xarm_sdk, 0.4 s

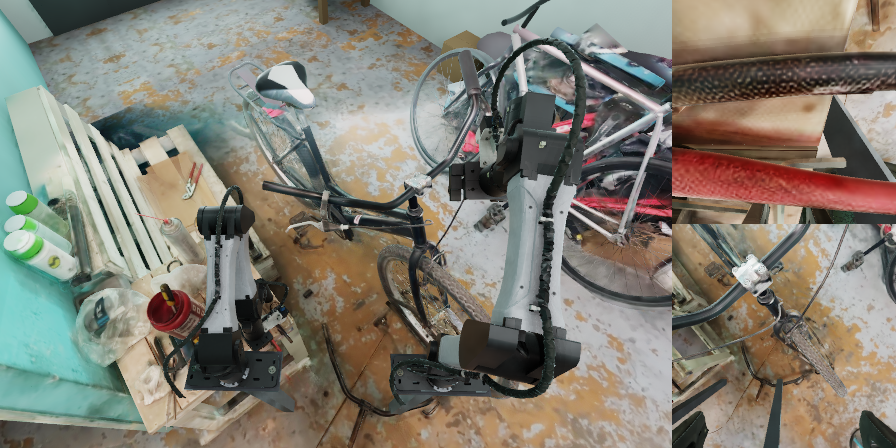R 283 -271 564, 47 0 -89, 0 -100 0, 93. L 120 246 14, -13 6 -99, -72 -70 5, 25. Camera -139 -25 1111, 53 3 -85, 2 -100 -3
right.set_servo_cartesian([283.4, -271.1, 563.5, -179.8, -27.7, -0.2])
right.set_gripper_position(849)
left.set_servo_cartesian([119.6, 245.7, 14.3, 177.3, 7.8, -46.1])
left.set_gripper_position(227)

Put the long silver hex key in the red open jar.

right.set_servo_cartesian([283.4, -271.1, 563.6, -179.8, -27.7, -0.3])
right.set_gripper_position(850)
left.set_servo_cartesian([120.1, 246.7, 18.6, 177.7, 8.1, -46.4])
left.set_gripper_position(0)
